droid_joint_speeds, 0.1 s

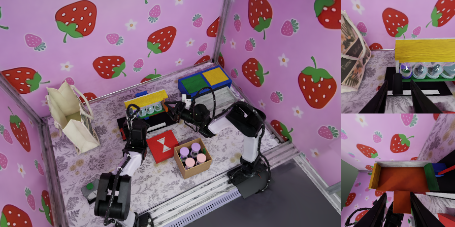R joints 26 104 38 69 -11 91, 414 -64 184, 79 61 5, 3 3 -100, 46. L joints -34 90 48 19 -27 -11, 418 121 177, 94 -7 -35, -7 -100 1, 45. Camera -185 196 1096, 50 -24 -83, -43 -90 -1

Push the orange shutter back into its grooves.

[-0.01, -0.09, -0.10, 0.01, -0.02, -0.04, 0.51, 0.00, 0.00, 0.00, 0.00, 0.01, 0.00, 0.51]
